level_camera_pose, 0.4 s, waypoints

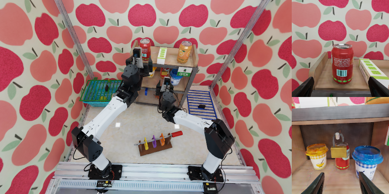R 121 544 554, 12 -11 99, 99 3 -11, 59. L -23 366 557, 15 -19 97, 99 -2 -15, 88. Camera 867, 0 78 62, 100 0 0
R530636389512489599599503489059 L494591389515481597599498485088

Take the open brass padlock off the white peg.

R529638389511490599599501489058 L496594392515484598599500485088
